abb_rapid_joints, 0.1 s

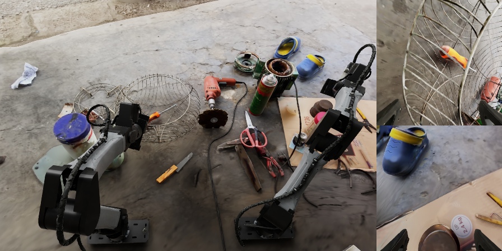R joints -39 141 129 -29 -5 -6, 526 -648 142, 64 -40 -66, -51 -86 3, 78. L joints -10 79 46 -20 -2 -80, 350 194 113, 61 -8 -79, 74 -31 60, 92. Camera -147 36 861, 57 -3 -82, -3 -100 2
T_ROB_R: MoveAbsJ [-38.5,141.0,129.4,-29.4,-4.8,-6.0], vmax, fine, tool0;
T_ROB_R: g_MoveTo 77.7;
T_ROB_L: MoveAbsJ [-9.7,78.6,46.1,-19.9,-1.6,-79.7], vmax, fine, tool0;
T_ROB_L: g_MoveTo 91.9;

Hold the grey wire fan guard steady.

T_ROB_R: MoveAbsJ [-38.0,132.7,118.8,-39.4,-5.0,-9.3], vmax, fine, tool0;
T_ROB_R: g_MoveTo 78.9;
T_ROB_L: MoveAbsJ [-9.8,82.3,45.1,-16.1,-1.9,-79.6], vmax, fine, tool0;
T_ROB_L: g_MoveTo 93.2;
